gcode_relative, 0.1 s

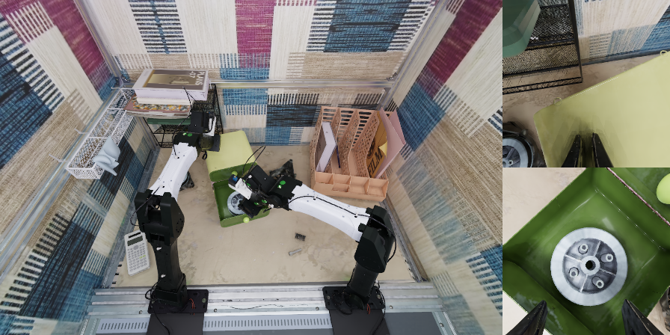R 299 62 176, 36 41 -84, 83 -54 9, 70. L 547 204 240, 69 -12 -71, -18 -98 -1, 10. Camera -99 53 884, 62 -1 -79, -2 -100 0

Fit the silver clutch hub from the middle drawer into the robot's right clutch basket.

T1 G91 G1 X10.9 Y2.6 Z-2.3 A-1.1 B1.8 C4.4 S75.5
T2 G91 G1 X0.0 Y0.0 Z0.0 A0.0 B0.0 C0.0 S9.1
